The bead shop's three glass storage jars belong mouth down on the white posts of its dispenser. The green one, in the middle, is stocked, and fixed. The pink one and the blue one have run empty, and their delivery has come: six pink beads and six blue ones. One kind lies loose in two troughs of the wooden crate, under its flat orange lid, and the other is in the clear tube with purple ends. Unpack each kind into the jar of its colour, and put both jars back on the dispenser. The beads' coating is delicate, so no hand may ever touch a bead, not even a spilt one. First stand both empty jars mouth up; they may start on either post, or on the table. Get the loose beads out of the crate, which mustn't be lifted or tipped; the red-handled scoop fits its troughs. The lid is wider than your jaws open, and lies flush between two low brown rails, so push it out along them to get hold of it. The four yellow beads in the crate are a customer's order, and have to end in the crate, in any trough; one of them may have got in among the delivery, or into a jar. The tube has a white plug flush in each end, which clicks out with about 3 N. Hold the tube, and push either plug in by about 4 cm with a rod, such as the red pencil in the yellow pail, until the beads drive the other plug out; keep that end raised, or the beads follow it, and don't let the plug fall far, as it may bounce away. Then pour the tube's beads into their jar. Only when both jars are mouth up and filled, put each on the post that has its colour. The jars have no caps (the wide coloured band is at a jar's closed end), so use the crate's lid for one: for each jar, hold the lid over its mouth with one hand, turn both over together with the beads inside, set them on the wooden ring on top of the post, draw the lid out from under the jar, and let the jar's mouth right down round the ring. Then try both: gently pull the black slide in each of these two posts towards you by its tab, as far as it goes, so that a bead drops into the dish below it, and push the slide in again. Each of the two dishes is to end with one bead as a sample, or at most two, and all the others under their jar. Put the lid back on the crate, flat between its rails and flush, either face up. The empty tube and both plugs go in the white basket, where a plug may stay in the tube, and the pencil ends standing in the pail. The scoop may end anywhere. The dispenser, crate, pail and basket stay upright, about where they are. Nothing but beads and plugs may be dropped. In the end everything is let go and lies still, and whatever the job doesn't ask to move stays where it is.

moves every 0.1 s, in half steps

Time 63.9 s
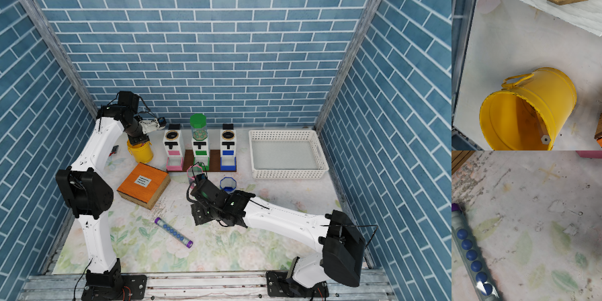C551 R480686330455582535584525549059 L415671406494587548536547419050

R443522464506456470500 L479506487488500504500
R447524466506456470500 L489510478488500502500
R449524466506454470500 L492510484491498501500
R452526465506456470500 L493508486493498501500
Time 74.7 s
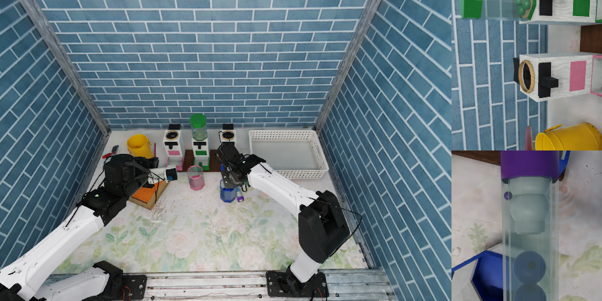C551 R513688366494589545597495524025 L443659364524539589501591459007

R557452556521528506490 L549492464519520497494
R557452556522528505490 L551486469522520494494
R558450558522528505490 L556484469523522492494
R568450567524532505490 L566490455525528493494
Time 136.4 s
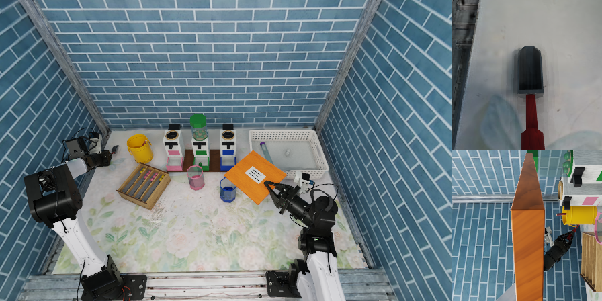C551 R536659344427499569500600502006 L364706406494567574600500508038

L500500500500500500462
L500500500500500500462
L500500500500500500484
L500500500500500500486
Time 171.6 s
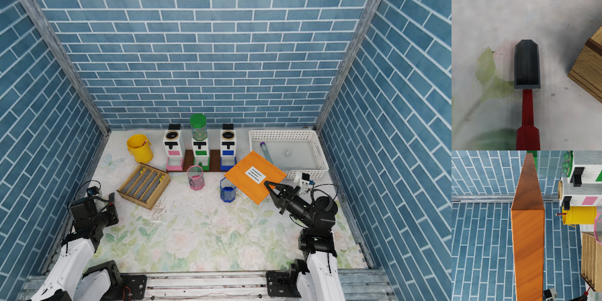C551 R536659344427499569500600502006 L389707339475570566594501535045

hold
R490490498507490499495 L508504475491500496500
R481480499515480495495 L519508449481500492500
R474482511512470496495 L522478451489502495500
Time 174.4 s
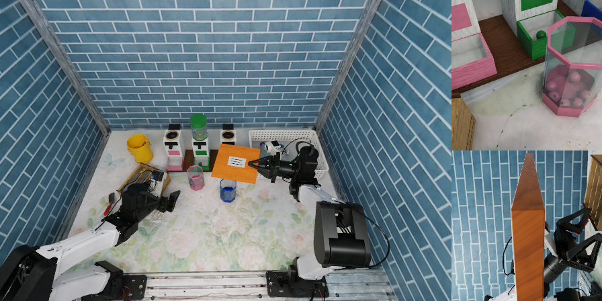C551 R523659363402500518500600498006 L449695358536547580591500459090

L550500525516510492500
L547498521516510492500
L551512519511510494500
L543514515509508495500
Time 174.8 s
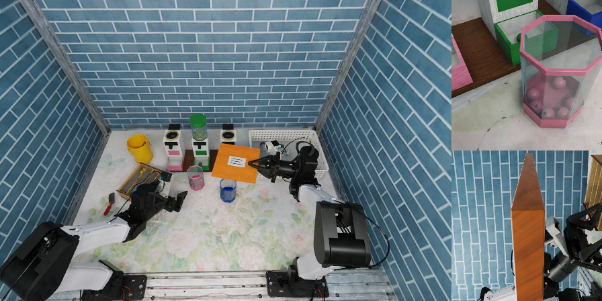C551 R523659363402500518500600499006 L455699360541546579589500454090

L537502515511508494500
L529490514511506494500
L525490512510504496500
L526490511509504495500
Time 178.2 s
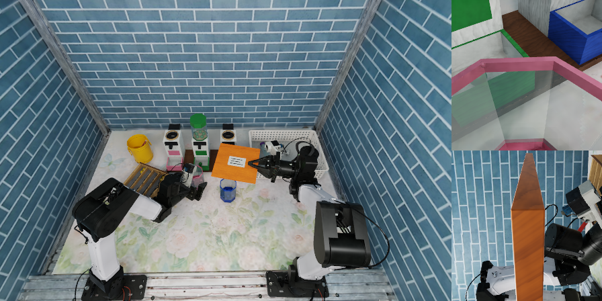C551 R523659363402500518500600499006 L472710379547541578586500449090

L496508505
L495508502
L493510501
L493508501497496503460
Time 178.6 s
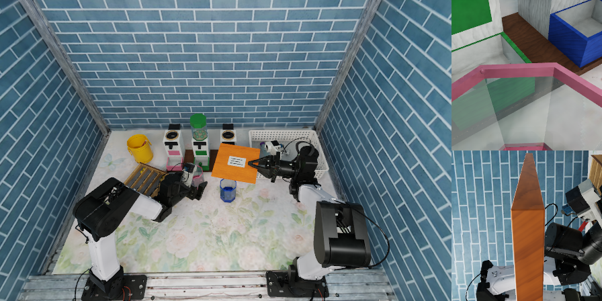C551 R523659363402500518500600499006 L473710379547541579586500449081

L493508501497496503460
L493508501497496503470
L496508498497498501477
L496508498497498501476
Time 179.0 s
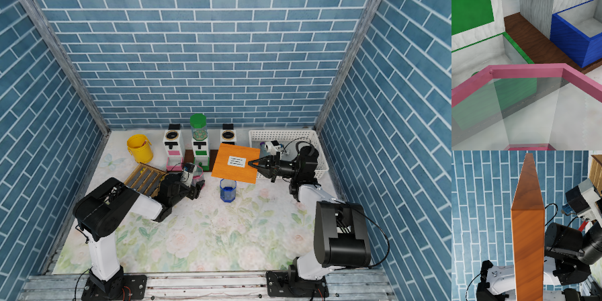C551 R523659363402500518500600499006 L472710379546541579586500450066

L496508498497498501476
R492510503503502499495 L496512490491502507490
R486522507507502499495 L495516481484506513490
R480538507503500499495 L499498476484516519490
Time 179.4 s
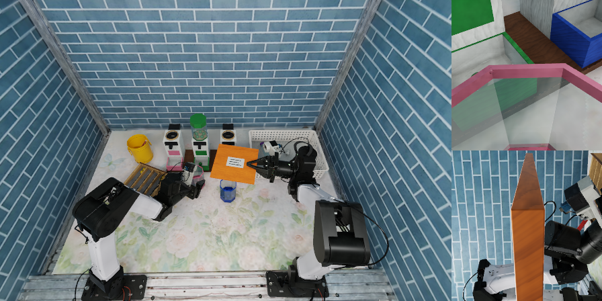C551 R521661363401501516500600500006 L473710379546543578586500449066

R478550506498502499495 L499482470482524523490
R486538503 L503476467482534527490
R494522500 L508470469485542526490
R500508500 L511464474490546524490
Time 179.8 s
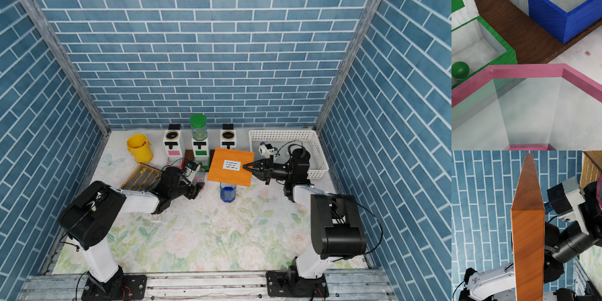C551 R519665364401501516501600497006 L473709376549557566579505438066

R503506499 L512460475492550520490
R503506497 L515454474493554517490
R503508497 L519446475495556513490
R503506497 L521440474497558507490
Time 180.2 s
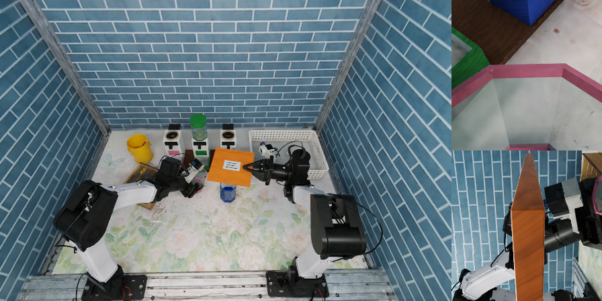C551 R519666364401501516501600498006 L473708374555567550563507422066

L522436472498560504490
L521436470499562497490
L521440470498562495490
L522446468496562490490
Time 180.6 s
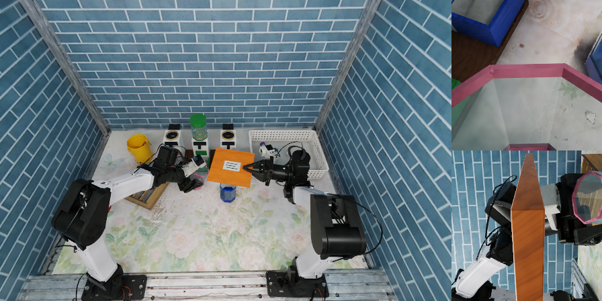C551 R519666364401501517501600499006 L475700373564569534542506409066

L522456466495562487490
L521462463492562484490
L520460461491560479490
L520452461494558472490
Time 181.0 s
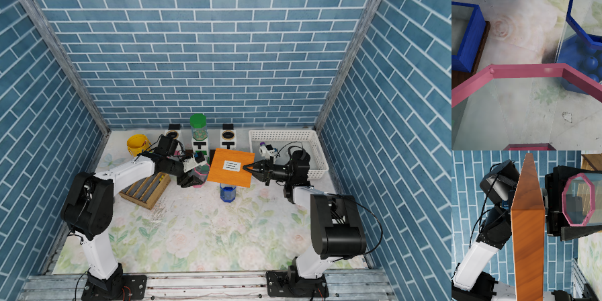C551 R519666363401501517501600499006 L477696372572568514518502402066

L520448461496556468490
L518454462497544471490
L516456466496538468490
L515456467496534468490
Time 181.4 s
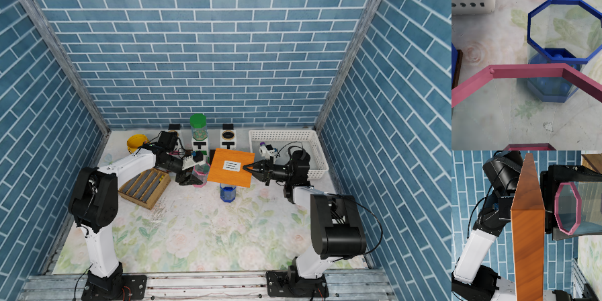C551 R519666363401501517501600499006 L479693370579561500500499400066

L515454474496532466490
L514452482497530464490
L513452484498530462490
L512456486497524464490
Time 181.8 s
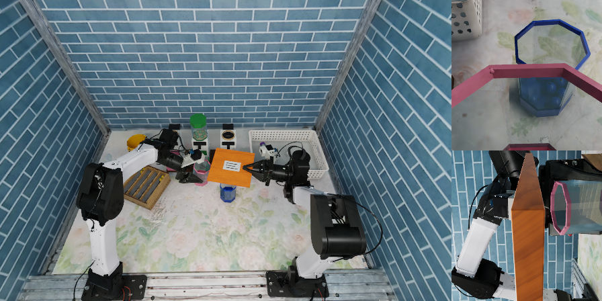C551 R519666363401501517501600499006 L481691371584554490488500401066

L509460484496520468490
L508462481495514474490
L507462483496510479490
L505462483495506481490
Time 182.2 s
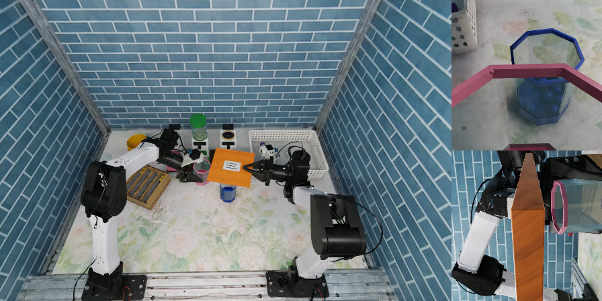C551 R519666363401501517501600499006 L481691371586550487484502401066

L504464484494506483490
L503464486496506483490
L503464486496506483490
L505468489496504483490
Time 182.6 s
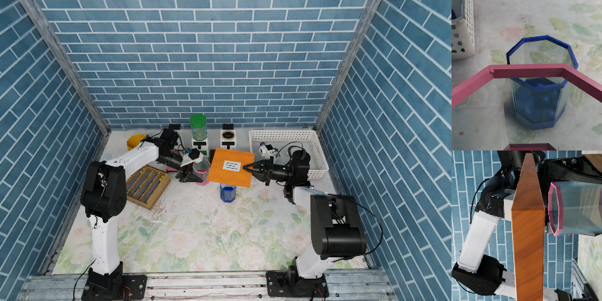C551 R519666363401501517501600499006 L481689370587547485482501402066

L504474491496502488490
L503480493497502490490
L502486494
L502490496
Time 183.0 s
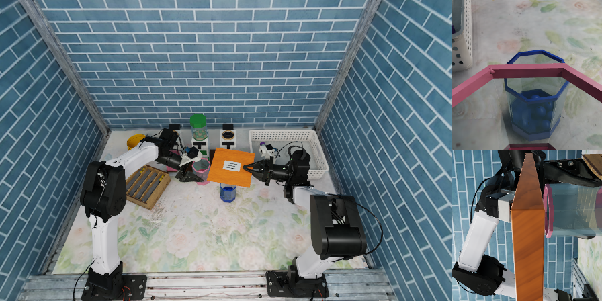C551 R519666363401501517501600499006 L482687369589543483481500402066

L501494498
L498496499
L498496499
L498496499
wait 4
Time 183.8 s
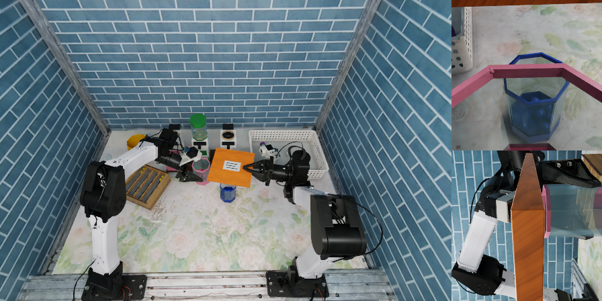C551 R519666363401501517501600499006 L482687369589542483481500402066

hold
hold
L500504500
L500506500
L500506500
L500506500
L500504500
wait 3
R491498507502502501495 L499498502501500498490
R483498515504506502495 L499494502500500496490
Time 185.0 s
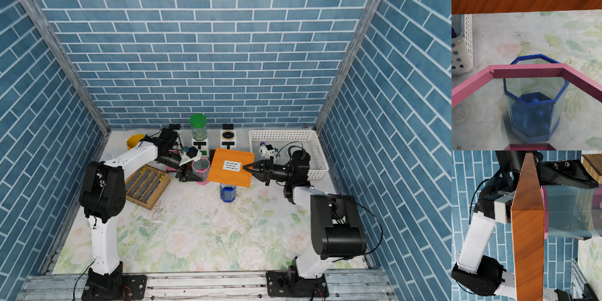C551 R518666364402501517501600499006 L482686369589542483481501402066

R464500520504506502495 L499494502
R444504520 L499494502
R433508520 L502494501
R436510526499504502495 L502494501
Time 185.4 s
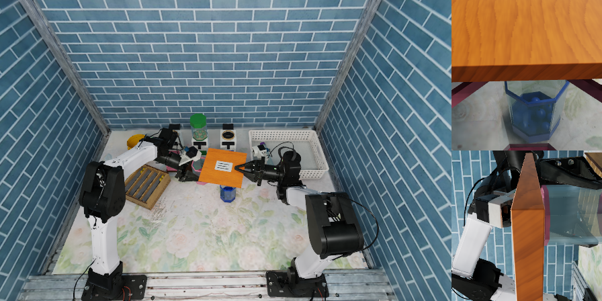C551 R510667363401501516501600499006 L482686369589542483481501402066

R445502529 L502494501
R450496532503506503495 L502494501
R456494528503504503495 L502494501
R457496526 L502494501
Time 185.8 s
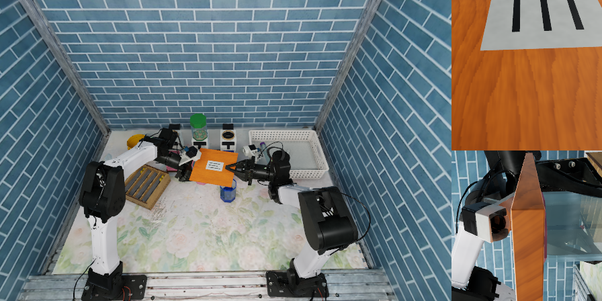C551 R502668365401501516501600498006 L482686369590541483481501402066

R468500521504502502495 L502496501
R475502520
R484504517
R489504517
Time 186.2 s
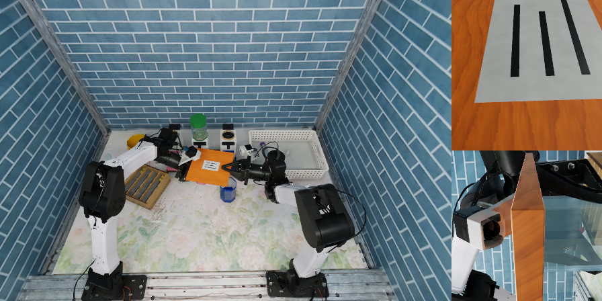C551 R499669365401501516501600498006 L482685369590540483481500402066

R491504516
R491504516
R492502514509500499495 L501496507507500499490
R494502515513500499495 L503494514514500497490
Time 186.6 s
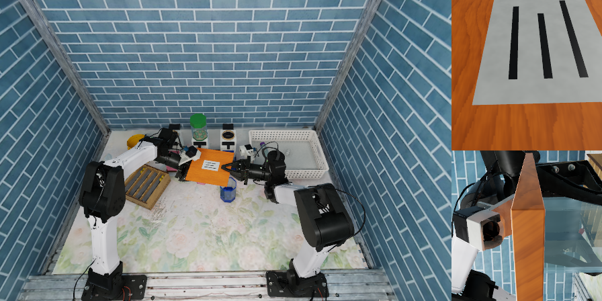C551 R499669366401501517501600500006 L482685369590540483481501402066

R493498517521500496495 L505488519523500496490
R493494517526500495495 L505482524528500494490
R495488517535500493495 L507476526537500494490
R496484516540500492495 L506468528544500492490
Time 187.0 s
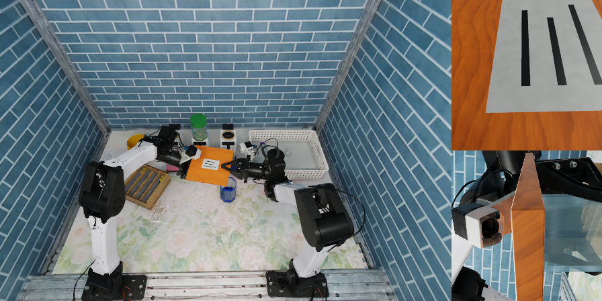C551 R499668366401501517503599510006 L483684372591539487481510402066

R498478514547500491495 L508458529551500493490
R499472513551500491495 L508450533558498491490
R501468513554500490495 L508444533562498491490
R501468513556500490495 L509440536564498491490
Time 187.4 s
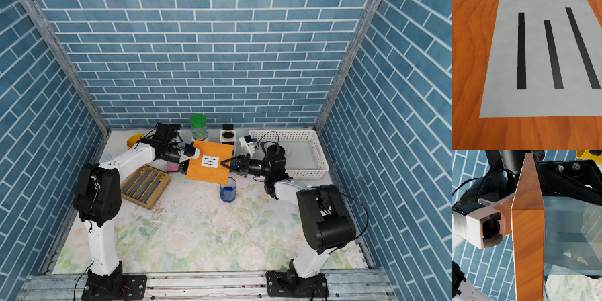C551 R499664367401501516507593536006 L484679376593536496483534408066

R501468513556502490495 L511438537566498492490
R503470514554502490495 L511438537566498492490
R503470514555502488495 L510438534566496492490
R504468517555502488495 L509436536567496490490
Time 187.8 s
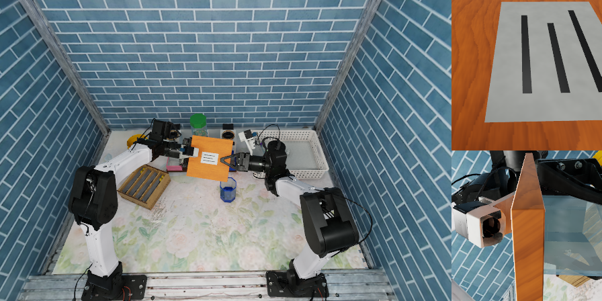C551 R498659368401502516511580559006 L485672381595531504485558420066

R506466517557502488495 L510432534568496491490
R508466518556502490495 L510430534568494491490
R508464518556502490495 L509428532568494491490
R508462516556502490495 L507426531568494491490
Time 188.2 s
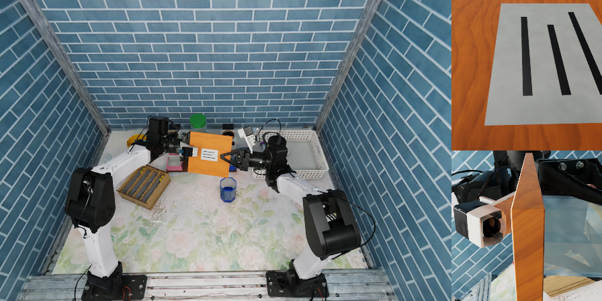C551 R499655369401502516514561578006 L486665385597524511488577438066

R510460517558502491495 L508422529569494489490
R510460517558504489495 L508422527569492489490
R510458517558504489495 L507420525569492489490
R510458517558504489495 L508418523569490489490
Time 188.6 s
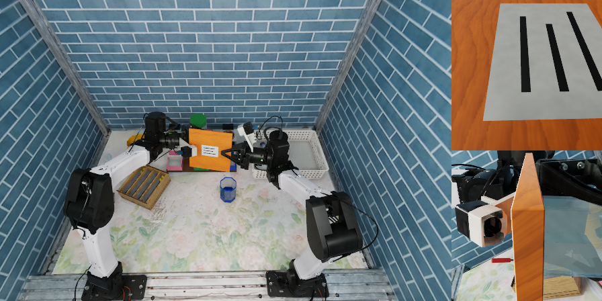C551 R499651370401503516516538591006 L486657388598515515492591460066

R510456519558504491495 L506416522570490487490
R508456518558502491495 L507416520570490487490
R508456516558502491495 L507416516570490487490
R510456517558502491495 L505416513568490487490
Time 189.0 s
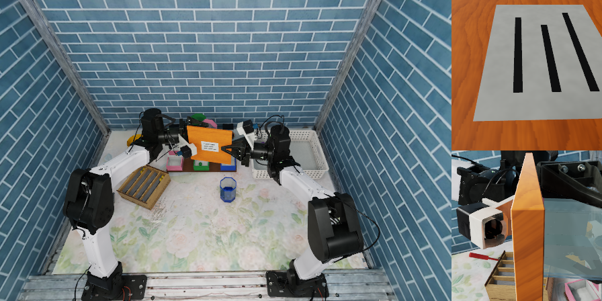C551 R499646371401503516516512598006 L487648390598505517497599486066

R511454515558504491495 L506414511568490487490
R511452515560504490495 L506412511569490485490
R512450518560504490495 L507412509569490485490
R512450518560504490495 L508410507570490483490
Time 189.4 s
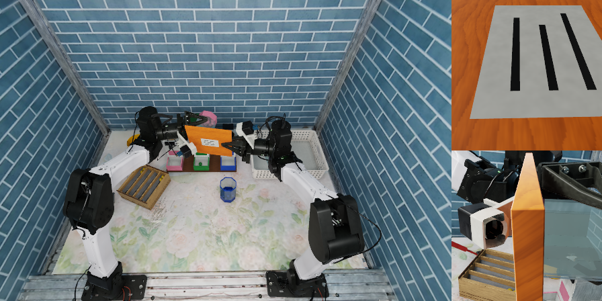C551 R499641372401503516515484598006 L487639390598496517502599513066

R514450519559504492495 L508414507568490482490
R513456521558506491495 L509420506565490483490
R513458521558506491495 L509426506563490483490
R513458521556506490495 L509434506561490482490
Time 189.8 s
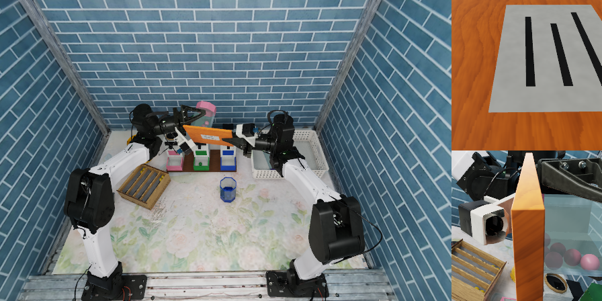C551 R500636372401502516513457589006 L487628389598486514507591541066

R513458521556506490495 L509438506561490482490
R513458521556506490495 L509440506560492481490
R511456520558506491495 L509442504558492480490
R511456520558506491495 L507444505556490480490
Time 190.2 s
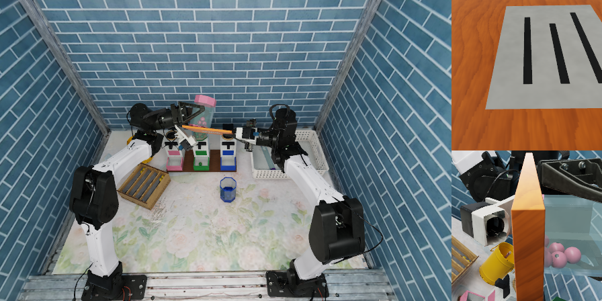C551 R501631374401502517511434574006 L487619387597478506513575565066

R510458519556506490495 L506448502554490479490
R511458522555504492495 L506450502554490479490
R511460522555504492495 L506452502552490478490
R511462522556504490495 L506456502550490477490
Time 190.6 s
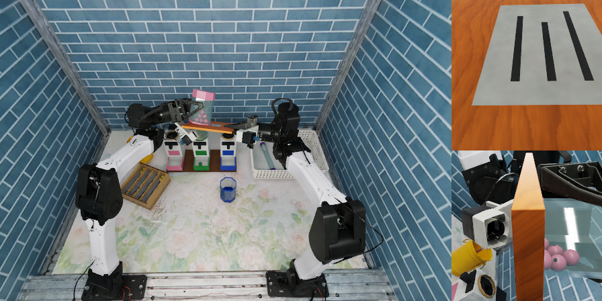C551 R501626374402501517509418556006 L487612385596473500516556581066

R508466523556504490495 L506460502550492477490
R508468523554504490495 L505464504548492477490
R507470525551504491495 L504468506546492478490
R507470525551504493495 L506470507542494476490
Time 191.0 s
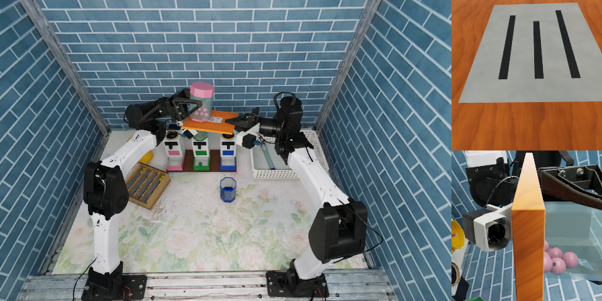C551 R502621375402501518504404529006 L487604382595469489519527594066

R507472525546502493495 L505474509536494476490
R507472525542502493495 L504476510531494476490
R505476524535502495495 L505482513522494477490
R506478522530502495495 L505484513517496479490
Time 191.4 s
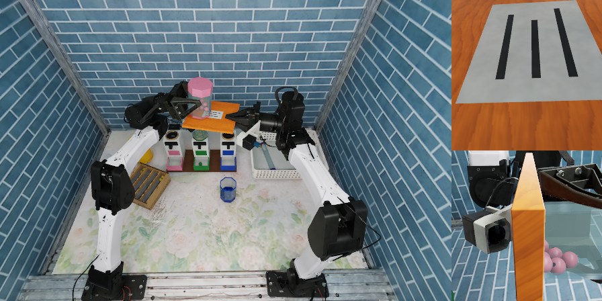C551 R502617376402500518502401511006 L487600380593468483520506598066

R505484519523502496495 L506490517510496480490
R505486519516502498495 L507492520504498480490
R506492517509502499495 L508498523497498481490
R506492517 L509500525492498482490
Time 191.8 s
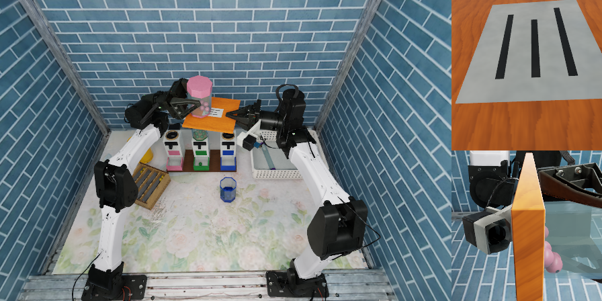C551 R503616377402500519500400501006 L487599378593469479520495598066

R504494517 L508502527488498482490
R504494517 L508500527487498484490
R504494517 L508500527487498484490
R504494517 L508500529487498484490
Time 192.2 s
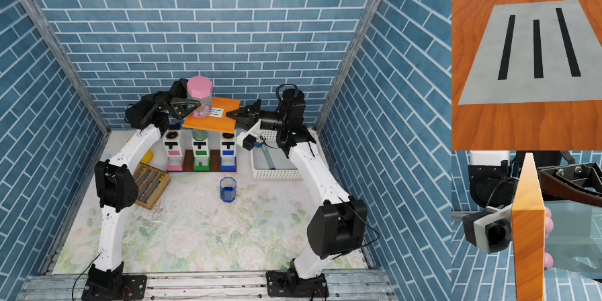C551 R503616377402500519500400501006 L487599378593469479520494598066

R503494514 L507500526487498484490
R502492505 L504498521488498487490
R500488500 L501492513492498488490
R499488497 L499492508493498491490
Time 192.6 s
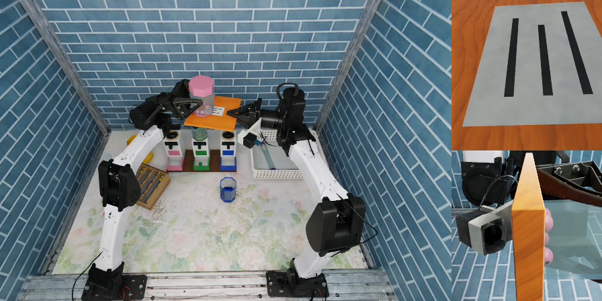C551 R503616379402501519500400501006 L488599381591464480520497598066

R499490497 L498494510494498493490
R499496497 L496500509
R499498497 L498500506
L498502506
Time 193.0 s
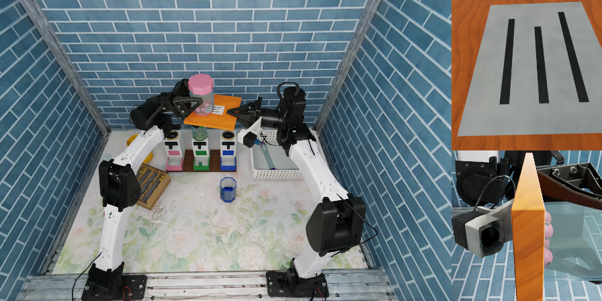C551 R504615379402500520500400500006 L488599381590461482519498598066

L498502504
hold
hold
hold
L498502499501500503527
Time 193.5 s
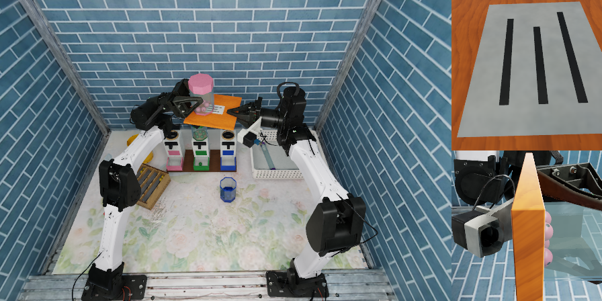C551 R504615379402500520500400500006 L488599382590460482519499598068

L498502499501500503527
L501502498501500503522
hold
L500502496
hold
L500500496
L500500494
L500498494
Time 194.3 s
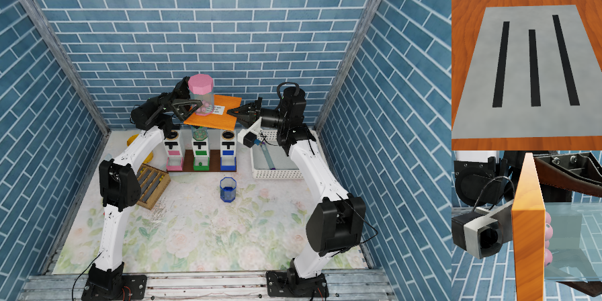C551 R504615379402500520500400501006 L488599382590460482519500598091

L500498496
L500498496
R504496502 L494496500
R507498503502502501495 L485496505502496501500
R518496509503506499495 L470496516503492499500
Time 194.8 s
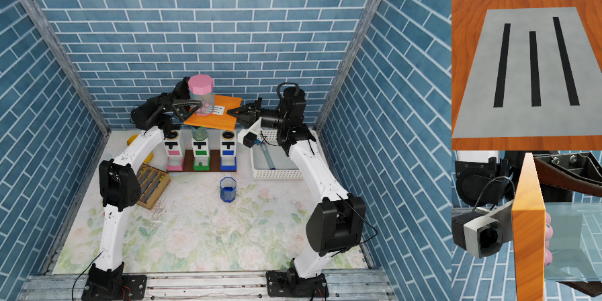C551 R504616379402500520500400501006 L488600382591461482519500598091

R527494518504510500495 L451494530501488498500
R537494526506518500495 L436488535495486496500
R542494530508522501495 L431482537490486494500
R535512525508528501495 L437476526476490490500
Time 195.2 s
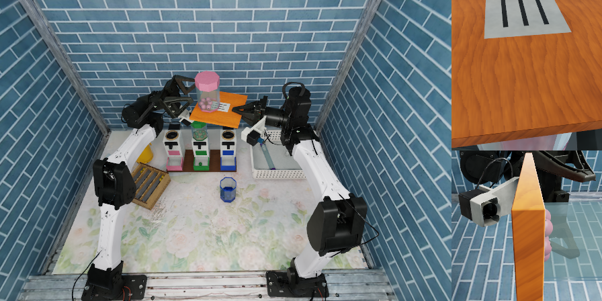C551 R508615382403499525500400499006 L480601388592463489512501599091

R528528520506534502495 L444468516465494486500
R520542510504538502495 L447454502456496480500
R517546507506540502495 L447436493453496477500
R515546506507542503495 L444430490450496473500
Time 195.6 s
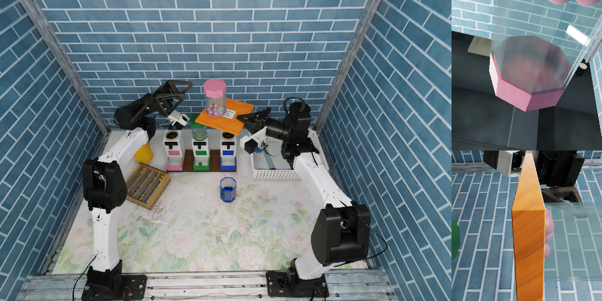C551 R512626384410500543500400500006 L473602391592460501509524597091

R509544504509542504495 L443432496447496472500
R506544507507542503495 L442442504445494471500
R510544508507544505495 L444450510443494470500
R499532513507546505495 L443452512442494468500
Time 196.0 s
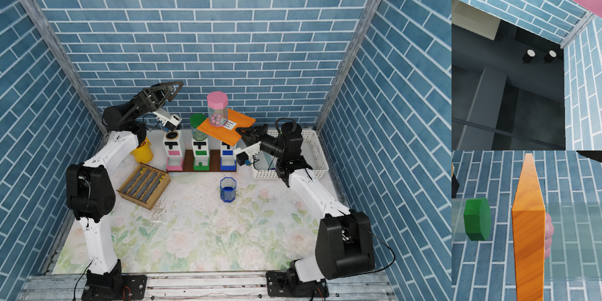C551 R511639383419503558499400503006 L466598391588455515510547588091

R488524514507544503495 L442452511442494468500
R465500518509542504495 L440450510444494467500
R453484520511538505495 L439452512444492467500
R446474521513538505495 L439454512445492465500
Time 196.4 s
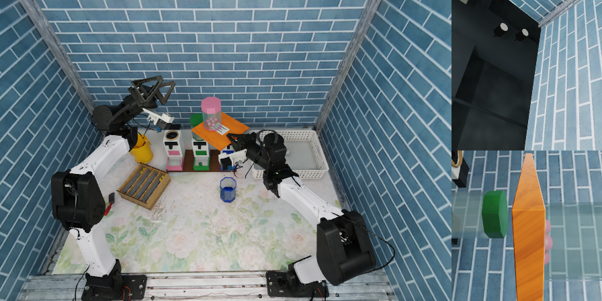C551 R504644383428505569498400505006 L460596392584453528513565575091

R444476527511538505495 L439460512443492464500
R441480532509540506495 L439462512446492463500
R440476536510540506495 L437468511446490463500
R441468534512540507495 L435468510447490461500
